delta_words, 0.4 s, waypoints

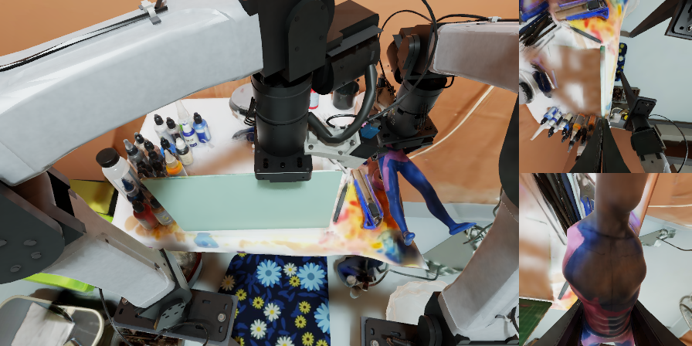R 217 485 387, -1 100 7, 99 0 16, 55. L 2 355 252, -2 100 8, -2 8 -100, 3. Camera 569, -7 81 59, 100 9 0

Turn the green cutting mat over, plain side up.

R right 0 close 25 L left 5 up 5 away 13 tipnear 4 cw 2 close 3
